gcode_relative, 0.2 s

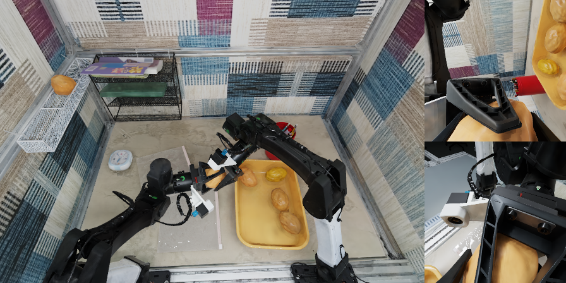R 235 60 250, -50 73 -47, 78 61 11, 58. L 250 37 250, 19 -98 -3, 12 5 -99, 71. Camera -133 73 885, 64 -3 -77, -4 -100 0

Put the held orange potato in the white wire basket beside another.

T1 G91 G1 X0.0 Y0.0 Z0.0 A0.0 B0.0 C0.0 S29.5
T2 G91 G1 X0.0 Y0.0 Z0.0 A0.0 B0.0 C0.0 S30.3
